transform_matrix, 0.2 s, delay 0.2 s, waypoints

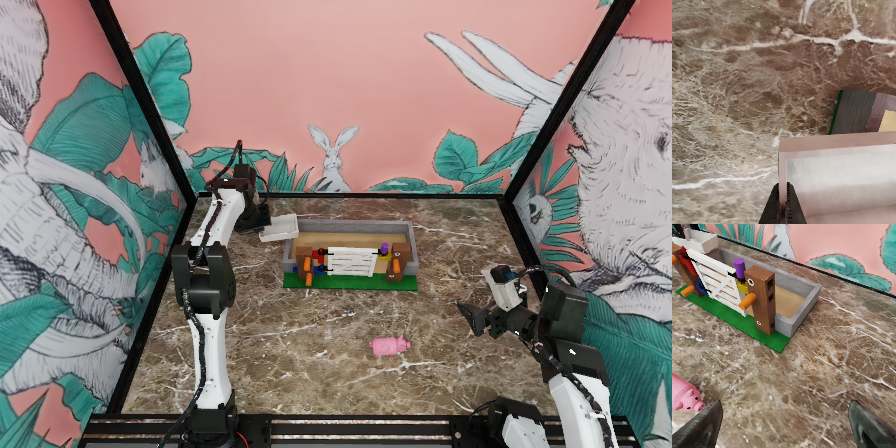R 246 -261 199, 74 44 -51, 52 -86 1, 91. L 513 288 103, 27 -8 -96, 19 -97 13, 4. Camera -106 61 884, 64 0 -77, 1 -100 1
right matrix: 0.430 0.516 0.741 0.246 0.273 -0.857 0.438 -0.261 0.861 0.014 -0.509 0.199; gripper: 0.091
left matrix: 0.943 0.189 0.273 0.513 0.218 -0.973 -0.079 0.288 0.250 0.134 -0.959 0.103; gripper: 0.004

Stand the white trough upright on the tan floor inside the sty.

right matrix: 0.435 0.525 0.731 0.246 0.272 -0.851 0.449 -0.261 0.858 0.003 -0.513 0.198
left matrix: 0.954 0.092 0.286 0.513 0.128 -0.986 -0.111 0.218 0.271 0.143 -0.952 0.113; gripper: 0.000
